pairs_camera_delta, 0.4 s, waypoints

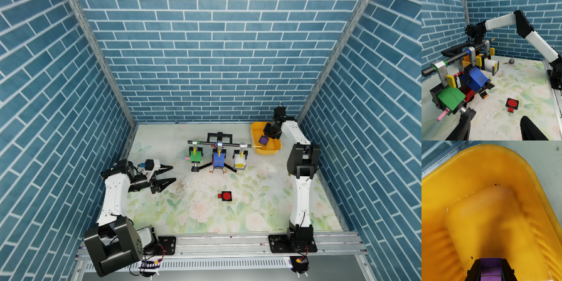R 356 -37 1089, -9 22 97, 89 46 -2, 21. L -159 136 702, 93 -19 32, 35 72 -60, 55. Camera 877, 1 -64 -77

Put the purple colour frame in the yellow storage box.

R: position x=+1 y=+8 z=+6 rotation rx=-1.5 ry=-0.7 rz=+1.4 grip=-5 | L: position x=+0 y=+0 z=+0 rotation rx=+0.1 ry=+0.0 rz=+0.0
